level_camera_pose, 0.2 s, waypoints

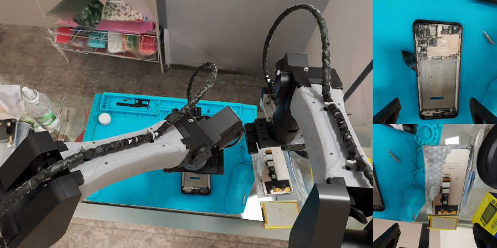R 191 640 280, 0 100 -1, 100 0 9, 92. L 17 694 267, 3 97 24, 100 -2 -4, 89. Camera 753, 0 88 47, 100 0 0
R548660320500600499600500509092 L504674317503597524600498496089

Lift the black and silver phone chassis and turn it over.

R548660320500600498600500510093 L503675317500597524600501497088
